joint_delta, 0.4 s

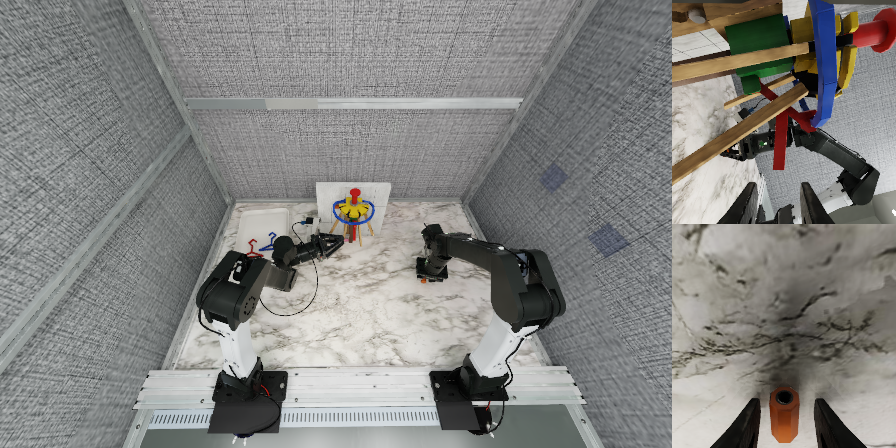R joints 6 108 66 -46 0 17, 330 -267 13, 3 0 -100, -19 -98 -1, 40. L joints -17 112 43 78 54 -85, 375 51 193, 32 -94 10, -24 2 97, 32. Camera -57 67 796, 64 0 -77, 0 -100 0

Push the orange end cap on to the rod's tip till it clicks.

R506488513472501507460 L500500500500500500501
